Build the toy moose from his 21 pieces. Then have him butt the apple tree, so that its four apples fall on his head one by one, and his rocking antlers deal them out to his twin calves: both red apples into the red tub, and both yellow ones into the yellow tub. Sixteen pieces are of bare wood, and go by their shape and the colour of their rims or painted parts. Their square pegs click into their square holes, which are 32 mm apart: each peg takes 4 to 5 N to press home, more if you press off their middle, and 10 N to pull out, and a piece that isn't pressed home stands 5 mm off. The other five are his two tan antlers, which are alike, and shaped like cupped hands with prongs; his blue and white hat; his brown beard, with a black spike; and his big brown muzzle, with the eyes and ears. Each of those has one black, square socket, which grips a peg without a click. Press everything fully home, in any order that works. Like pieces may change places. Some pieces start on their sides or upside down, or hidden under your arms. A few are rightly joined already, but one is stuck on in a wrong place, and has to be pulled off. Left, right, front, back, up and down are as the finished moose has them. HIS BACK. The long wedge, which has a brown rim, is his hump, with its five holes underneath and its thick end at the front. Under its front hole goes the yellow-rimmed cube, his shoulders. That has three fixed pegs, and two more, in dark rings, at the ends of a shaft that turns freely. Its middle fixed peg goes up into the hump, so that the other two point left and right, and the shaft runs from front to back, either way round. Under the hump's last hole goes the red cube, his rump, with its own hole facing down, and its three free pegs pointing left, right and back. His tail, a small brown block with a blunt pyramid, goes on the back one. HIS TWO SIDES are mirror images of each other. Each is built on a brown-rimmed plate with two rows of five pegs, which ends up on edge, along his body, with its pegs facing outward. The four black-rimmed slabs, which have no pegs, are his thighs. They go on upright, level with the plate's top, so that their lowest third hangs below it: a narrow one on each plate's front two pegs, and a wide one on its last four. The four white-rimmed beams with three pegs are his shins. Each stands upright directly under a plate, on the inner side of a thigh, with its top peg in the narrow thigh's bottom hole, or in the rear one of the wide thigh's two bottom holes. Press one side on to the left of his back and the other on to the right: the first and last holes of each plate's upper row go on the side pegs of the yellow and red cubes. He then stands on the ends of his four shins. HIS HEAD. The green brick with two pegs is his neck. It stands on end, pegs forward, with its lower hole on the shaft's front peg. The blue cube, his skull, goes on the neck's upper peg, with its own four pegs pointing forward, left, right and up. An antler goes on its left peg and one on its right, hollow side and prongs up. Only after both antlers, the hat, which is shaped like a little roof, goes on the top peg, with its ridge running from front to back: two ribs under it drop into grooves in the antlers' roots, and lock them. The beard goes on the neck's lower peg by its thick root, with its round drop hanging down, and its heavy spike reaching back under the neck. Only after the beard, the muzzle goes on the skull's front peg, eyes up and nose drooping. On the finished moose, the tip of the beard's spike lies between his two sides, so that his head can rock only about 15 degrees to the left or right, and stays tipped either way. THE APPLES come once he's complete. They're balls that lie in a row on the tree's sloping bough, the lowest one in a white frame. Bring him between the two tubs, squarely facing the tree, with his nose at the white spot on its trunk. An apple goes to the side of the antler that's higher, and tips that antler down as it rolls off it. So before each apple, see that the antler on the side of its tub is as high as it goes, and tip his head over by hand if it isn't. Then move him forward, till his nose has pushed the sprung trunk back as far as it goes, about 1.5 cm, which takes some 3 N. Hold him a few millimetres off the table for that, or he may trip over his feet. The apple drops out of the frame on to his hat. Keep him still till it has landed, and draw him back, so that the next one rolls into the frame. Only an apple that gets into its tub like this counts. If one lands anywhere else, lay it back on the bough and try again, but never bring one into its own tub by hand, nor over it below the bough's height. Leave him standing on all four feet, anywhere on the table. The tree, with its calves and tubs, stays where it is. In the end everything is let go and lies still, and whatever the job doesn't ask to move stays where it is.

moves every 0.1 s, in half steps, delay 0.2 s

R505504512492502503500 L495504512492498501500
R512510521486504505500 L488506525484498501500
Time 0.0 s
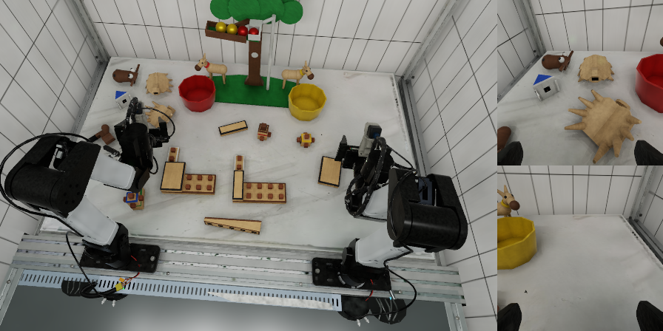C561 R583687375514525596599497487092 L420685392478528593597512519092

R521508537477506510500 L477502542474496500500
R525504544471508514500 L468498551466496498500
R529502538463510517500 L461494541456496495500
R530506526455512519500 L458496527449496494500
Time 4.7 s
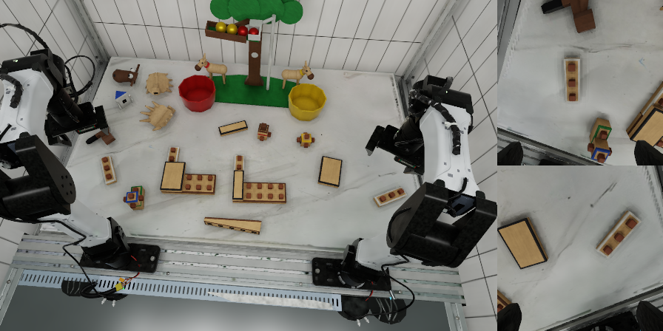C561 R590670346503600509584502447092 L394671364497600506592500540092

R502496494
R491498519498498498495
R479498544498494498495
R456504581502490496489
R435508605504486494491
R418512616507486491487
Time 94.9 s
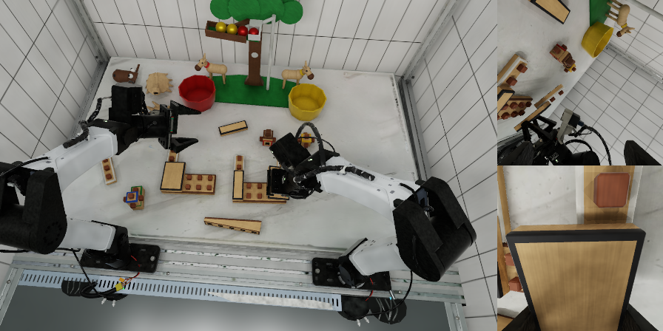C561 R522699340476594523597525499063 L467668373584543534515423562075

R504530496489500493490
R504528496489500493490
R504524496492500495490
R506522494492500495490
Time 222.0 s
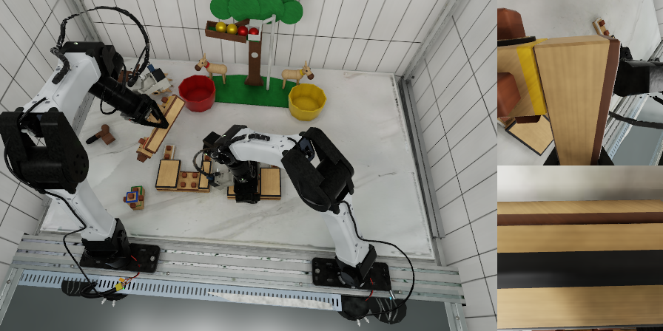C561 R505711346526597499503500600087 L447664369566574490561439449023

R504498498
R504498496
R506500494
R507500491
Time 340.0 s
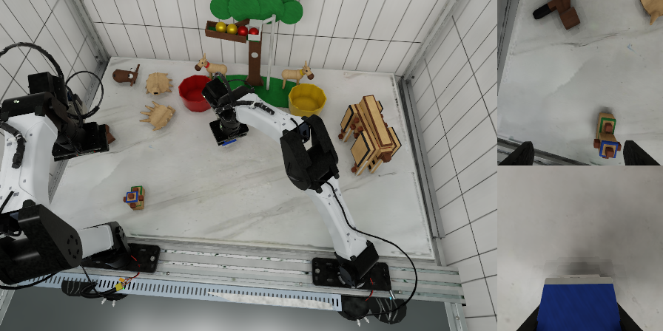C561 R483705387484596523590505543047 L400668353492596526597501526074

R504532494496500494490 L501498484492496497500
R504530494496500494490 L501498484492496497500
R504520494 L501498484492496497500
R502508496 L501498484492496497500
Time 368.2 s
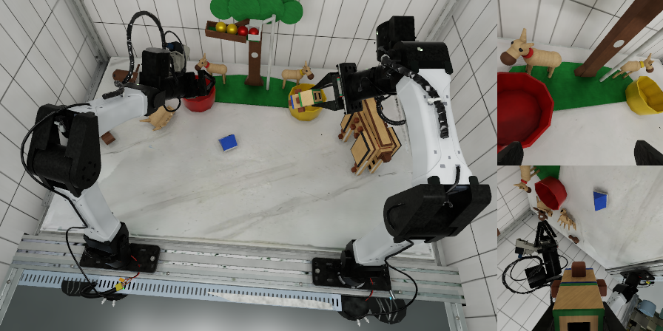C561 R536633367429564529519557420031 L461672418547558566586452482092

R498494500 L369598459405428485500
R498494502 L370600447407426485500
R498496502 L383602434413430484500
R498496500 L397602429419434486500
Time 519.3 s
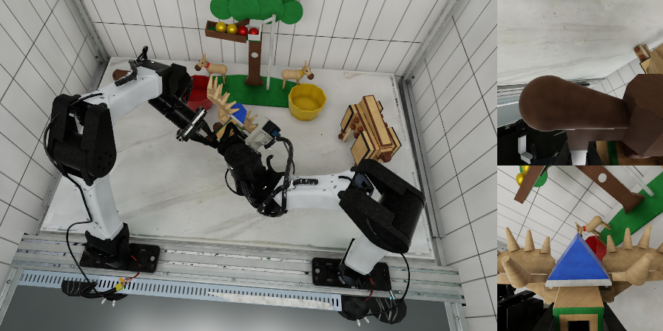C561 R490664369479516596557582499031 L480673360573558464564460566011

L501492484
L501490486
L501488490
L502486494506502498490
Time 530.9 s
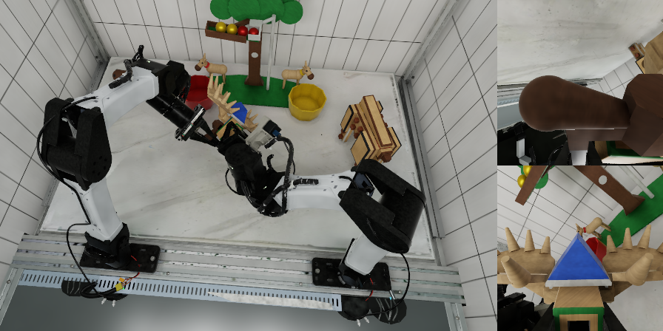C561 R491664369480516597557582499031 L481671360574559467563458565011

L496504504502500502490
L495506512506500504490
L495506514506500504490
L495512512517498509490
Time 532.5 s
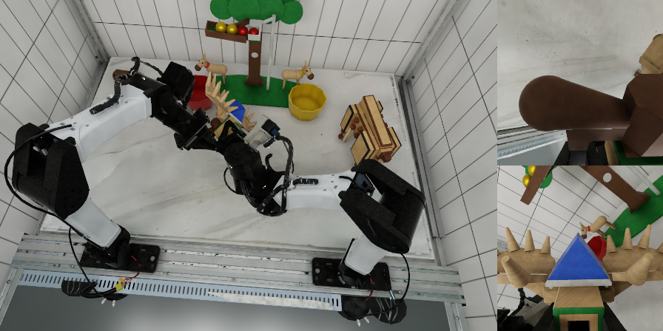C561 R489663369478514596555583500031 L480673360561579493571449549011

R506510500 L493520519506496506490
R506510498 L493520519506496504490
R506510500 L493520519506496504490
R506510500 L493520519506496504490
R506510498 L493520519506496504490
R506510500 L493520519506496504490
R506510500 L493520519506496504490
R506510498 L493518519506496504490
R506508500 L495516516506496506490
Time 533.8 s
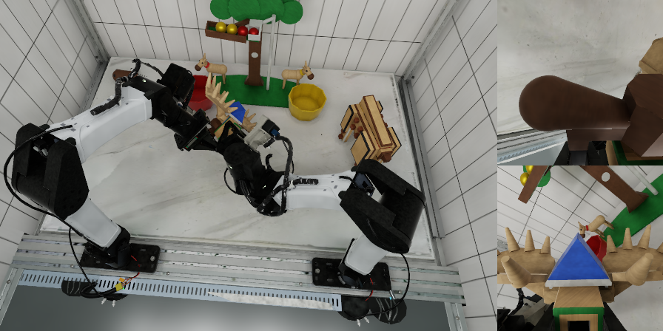C561 R489663369478515596556583499031 L479674360560579495571449548011

R504506500 L497508512
R506506500 L497508512
R506506500 L497506512
R506506500 L499506512
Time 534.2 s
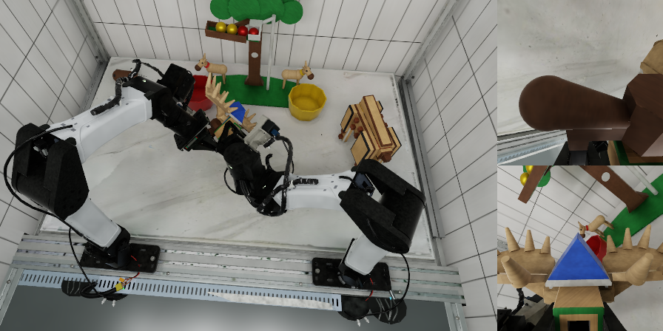C561 R489663369478516596556583499031 L479675360560580495571449548011

R506506500 L499506512
R506506500 L499506512
R504506500 L499506512
R504502500 L499506512
L499506512
L499506508
L498504506
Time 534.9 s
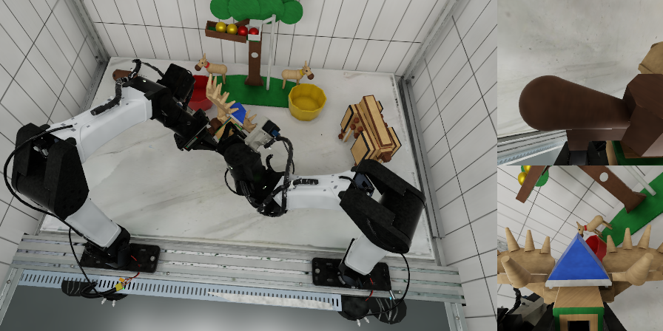C561 R490664369479516596557582499031 L479675361560580496571449548011

L498504504
L500504504
L500504502
L500504504
L498504502
L498502502
L500502502
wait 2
L498502504
L500500496496496500490
L501496490494492500490
L503496488494494500490
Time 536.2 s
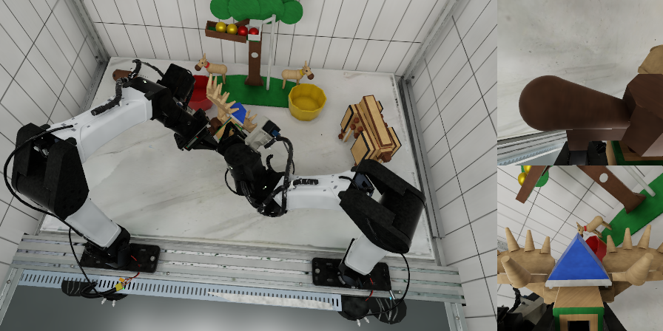C561 R490664369479516596557582499031 L479675361559580497571449549011

L503494488
L505492488500500498490
L503494488
L503494490
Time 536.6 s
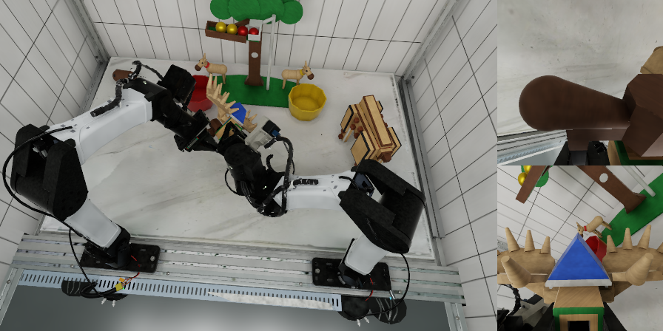C561 R490664369479516596557582499031 L479675360559580496570451552011

L504494494
L506498496500502498490
L506500496498504500490
R498496500500498502490 L508504495
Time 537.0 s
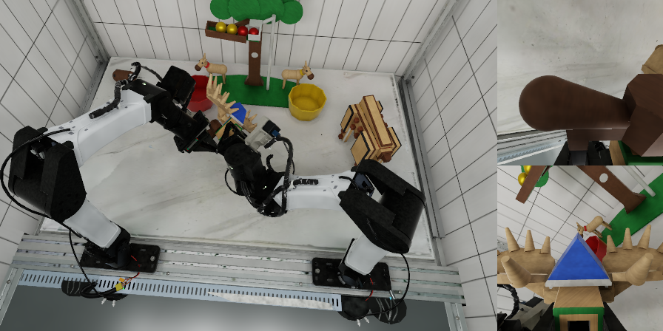C561 R490664369479516596557582499031 L479675360559580497570451552011

R496490500502498506490 L510508493496504500490
R494490500502498506490 L512506495496504500490
R494488500502498506490 L514504497496506500490
R492492499500496504490 L518500501498506498490
R490494497 L520496505500506496490
R490496497500494504490 L520494503500506496490
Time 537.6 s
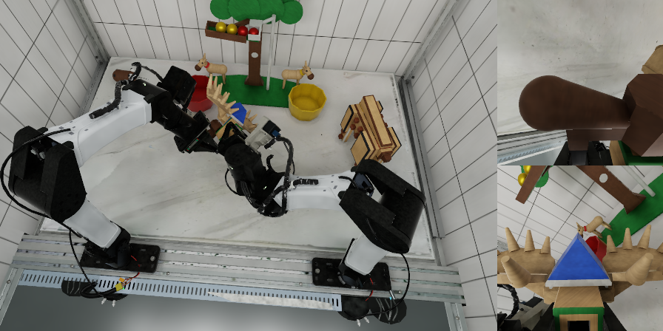C561 R490664368479516597557582499031 L479675360559581497570451552011

R488498495500494502490 L522490504502506494490
R483500493498492502490 L525488506503508492490
R490498497500494502490 L518490505502506494490
R498500500500498500490 L512494503500504496490
R500498502 L510496501
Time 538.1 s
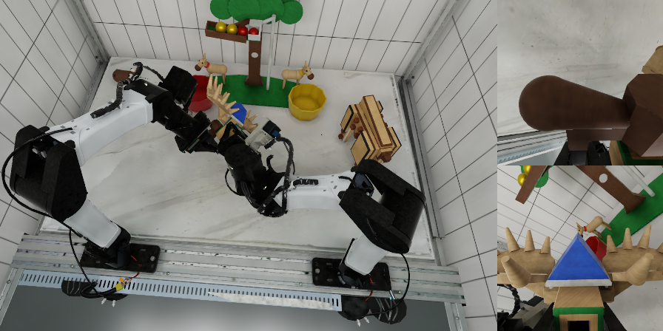C561 R490664369479516597557582499031 L480676360559581497570451551011

L510496501
L510496501
L510496501
L510496501
L510496501
L508496501
R496500498 L506496500
R496500496 L504496498
hold
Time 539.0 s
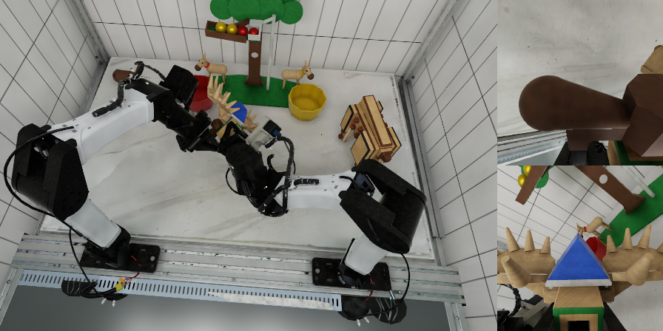C561 R490664369478516596557582499031 L481675360560580496570450551011

hold
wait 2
R488496495500496504490 L510496497500502498490
R477492494500492506490 L518492493500504494490
R480492495500494506490 L516488479491508491490
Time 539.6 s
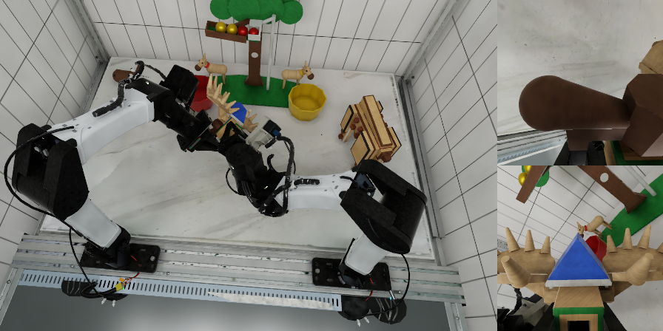C561 R490664369478516596557582500031 L481675360560580496570450550011

R482492495500494506490 L513484465483514485490
R482492497500494506490 L513482465479518484490
R482492497500494506490 L513480465476520478490
R482494497500494506490 L511480465476522476490
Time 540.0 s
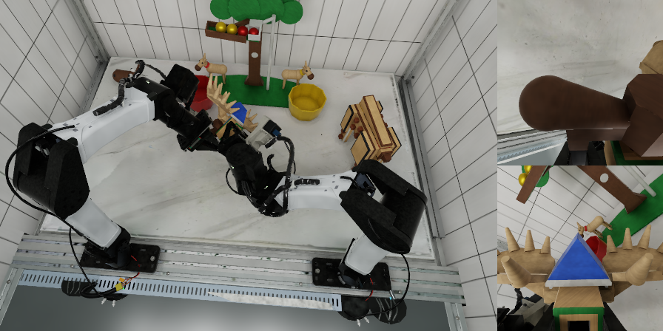C561 R490664369478516596557582500031 L481675360561579493571450551011

R482492495500494506490 L512478467476522476490
R486496497500496504490 L510482473480520479490
R490496499 L511484481485518481490
R496504504498500502490 L514482467483514483490
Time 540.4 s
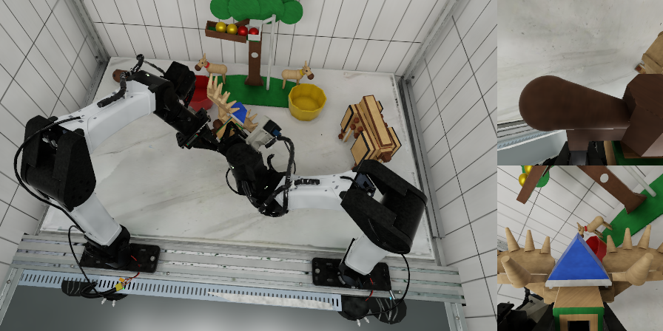C561 R491664369479515596557582499031 L481674359564575483571450550011

R503510508498504498490 L516478451479512486490
R503512510 L518472441479512486490
R503516512496502496490 L525466430477514482490
R499516512496504496490 L525466428479514482490
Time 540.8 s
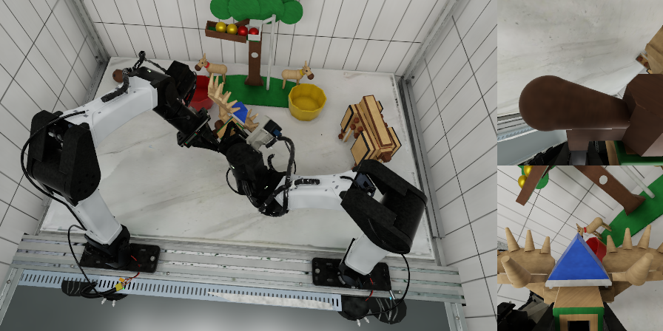C561 R491664369479515597557582499031 L482673358566572478571450549011

R499516510496502496490 L523468432479512484490
R499516510496502496490 L523468432479512484490
R499516510496502496490 L523468432479512484490
R499516510496502496490 L523468432479512484490
R499516510496502496490 L523468432479512484490
R499516510496502496490 L523468432479512484490
R499516510496502496490 L523468432481512483490
R499516510496502496490 L523468432481512483490
R499516510496502496490 L523468432479512484490
R499516510496502496490 L523468432479512484490
R499516510496502496490 L523468432481512483490
R499516510496502496490 L523468432481512483490
R499516510496502496490 L523468432481512483490
R500500500500500500490 L500500500500500500490
hold
L502498496
L502498494
L502498494
L502498494
L502498494
L502498494
L502498494
L502498494
L502498494
L502498496
L502498496
L502498496
hold
hold
L502498498
L502498496
hold
hold
hold
L502498498
L500500500
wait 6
L500500500500500500514
L500500500500500500513
L500500500500500500511
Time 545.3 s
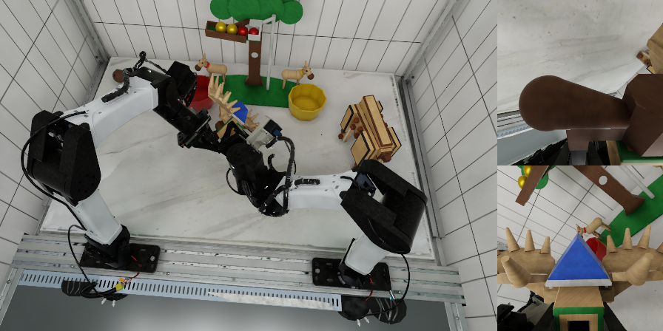C561 R491664369479515597557582499031 L482672357566571477571449549018

L494502506
L491504511502496504500
L491504511502496504500
L491506511502496504500
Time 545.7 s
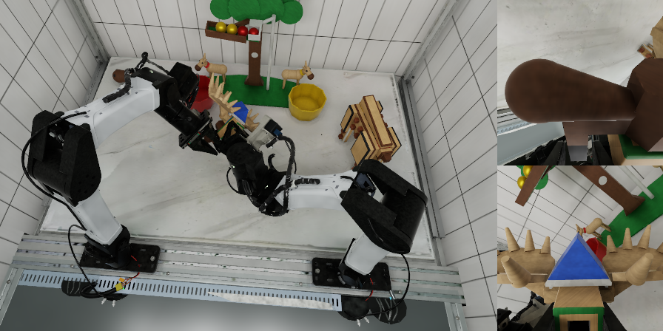C561 R491664369479516597557582499031 L482671356567570476571449548023

L491506511502494504500
L491506511502494504500
L491506511502494504500
L475488516502494504500
L459472521502494504500
L446460532506498506500
L437458537508500505500
L436498555521506513500
L437542573532510520500
L431580599544514531500
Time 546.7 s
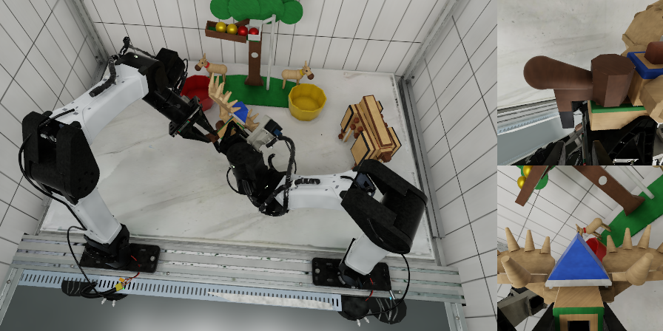C561 R491664369479516597557582499031 L475663364568571482570444544023

L425592622557514538500
L416588644569516541500
L411582655573516545500
L401576660574516549505
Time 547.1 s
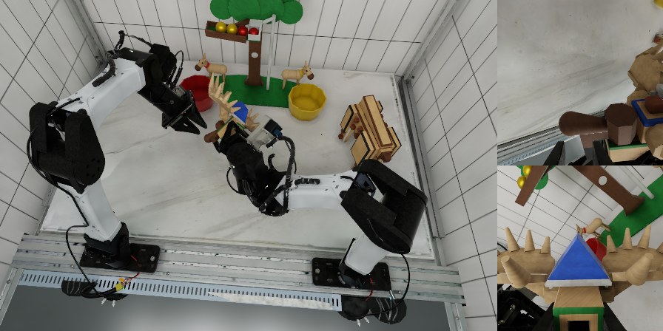C561 R491664369479516597557582499031 L468674376559581492579445529023

L394570662572516551505
L383564661568516555500
L377556659567514559500
L369548654563512564500
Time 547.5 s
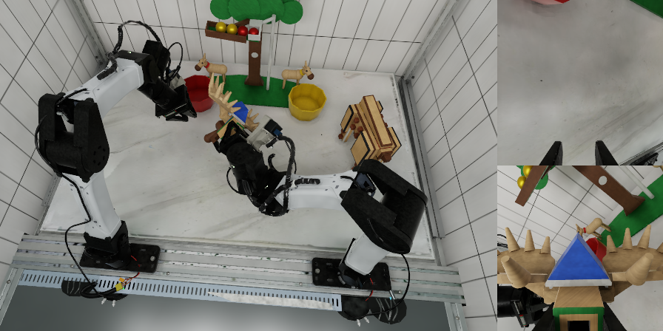C561 R491664369479516597557582499031 L453686399540590516591459503028

L363542650561510568500
L352534645557508570500
L344528642555504572500
L335520632550502577500
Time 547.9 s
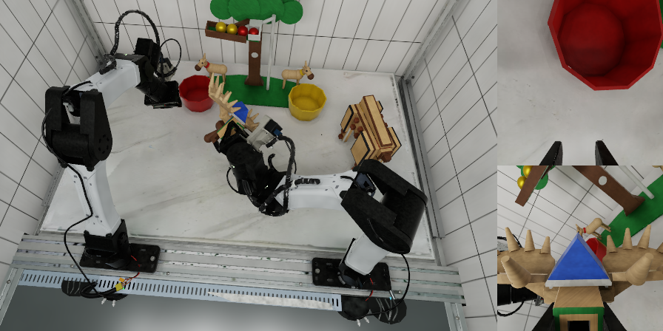C561 R491664369479516597557582499031 L439693415521592534598481489028

L329512627548498579500
L334502610542496577500
L341494596537492573500
L365488574529490562500
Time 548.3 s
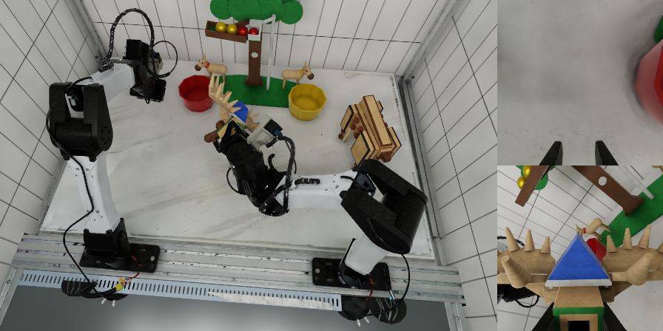C561 R491664369480516597557582499031 L416699431492585552597519485028

L388482558524490552500
L421480542519490537500
L444480530516490525500
L460484523513490517500
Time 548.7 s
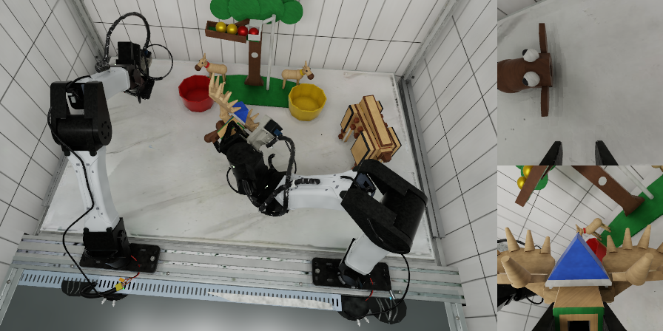C561 R491664369480516597557582499031 L404700437477579557592537486028

L463490519511490513500
L465492517511488511500
L467492514511488509500
L467494514509488509500
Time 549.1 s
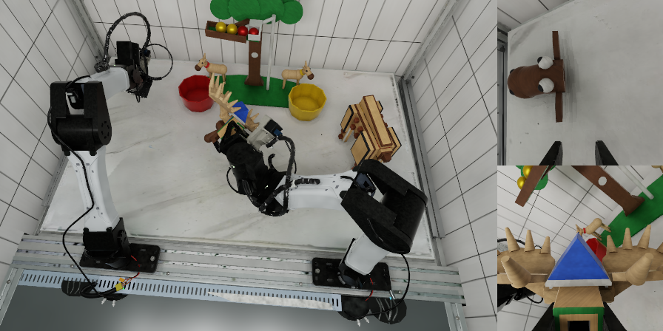C561 R491664369480516597557582499031 L403699438475577559590541485028

L467496514509488509500
L467496512509488509500
L469496512509488509500
L469496512509488507500
L469496512509490507500
L469496512509490507500
L469496512509490507500
L469496512509488507500
L469496512509488507500
L471498510507490508500
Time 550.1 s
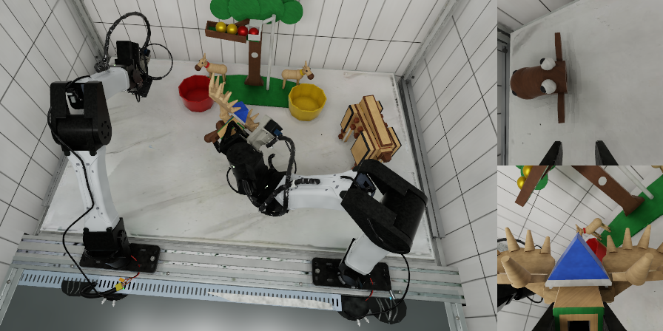C561 R491664369480516597557582499031 L402698439473576560590542487028

L475498510506490506500
L477498510506490506500
L477498510506492506500
L477498508506492506500
L477498508506492506500
L477500508504492506500
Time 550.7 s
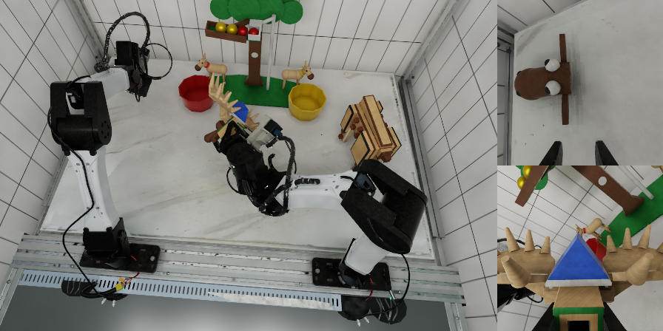C561 R491664369480516597557582499031 L402698439473575560590543487028

L476500506504492506500
L476500506504492506500
L476500506504492506500
L476500506504492506500
L476500506504492506500
L480500505504492504500
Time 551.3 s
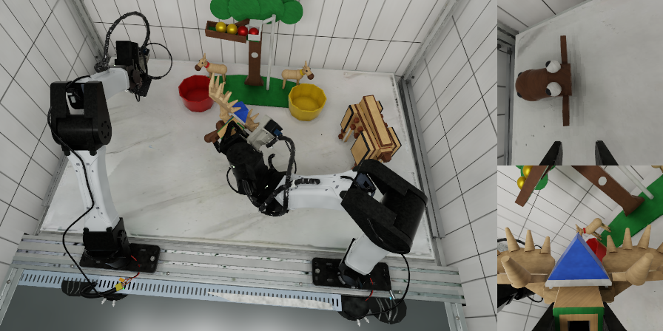C561 R491664369480516597557582499031 L401698440472574560589543488028

L486500503502494504500
L494500502
hold
hold
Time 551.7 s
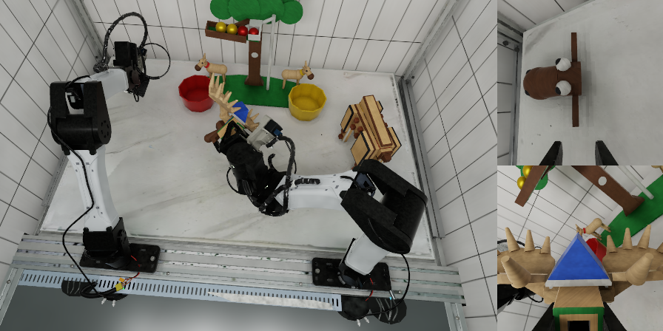C561 R491664369480516597557582499031 L399698440469574560589545491028

L502498502
L502498502
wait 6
L497512514
L490526527502500496500
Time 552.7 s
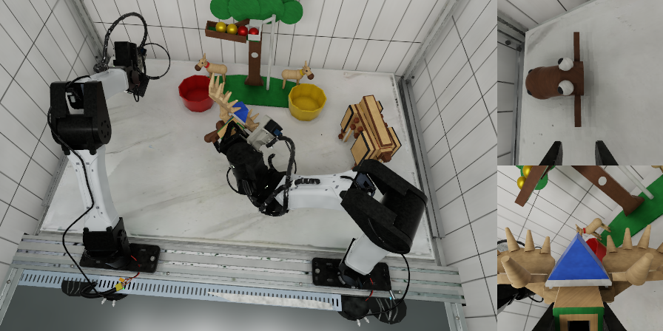C561 R491664369480516597557582499031 L399698440468573560589546491028

L490526523
L487528519
L487524519
L491512521
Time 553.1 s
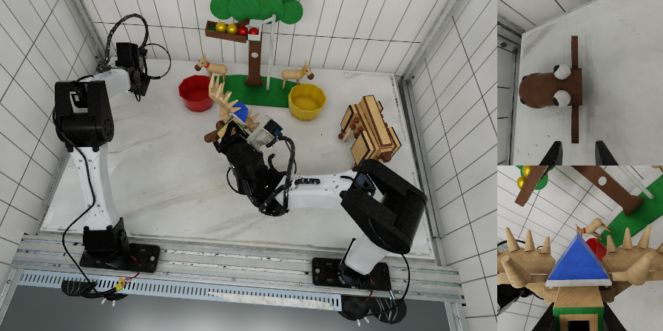C561 R491664369480516597557582499031 L397702443468573560589546492028

L493514519
L493514515
L493514515
L493514513
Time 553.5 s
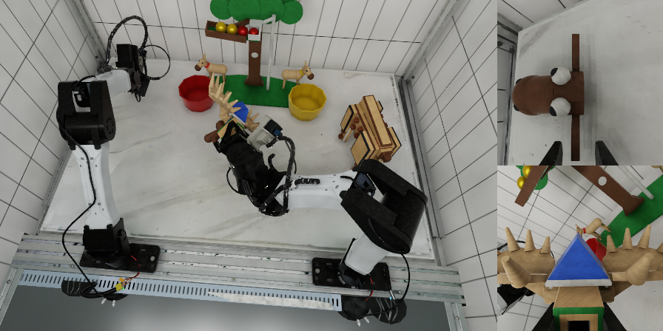C561 R491664369480516597557582499031 L396705446467573560589546493028

L493514513
L493514513
L495510510
L496508506
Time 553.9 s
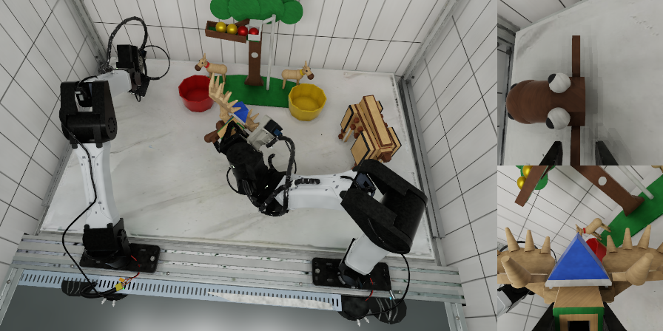C561 R491664369480516597557582499031 L395707448467573560589545494028

L500504504
hold
hold
L498502500
